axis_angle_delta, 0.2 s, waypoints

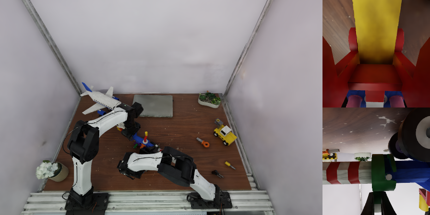R 239 -32 102, 80 -47 -38, 51 86 1, 11. L 337 112 61, 0 1 -100, 85 -53 -1, 52. Camera -120 -53 896, 63 -1 -78, -1 -100 1

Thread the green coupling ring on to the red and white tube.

right position: 0.0 0.1 -0.1; rotation: 0.63 0.77 0.08 2.3; gripper: 0.0
left position: 0.0 0.0 0.0; gripper: 3.8
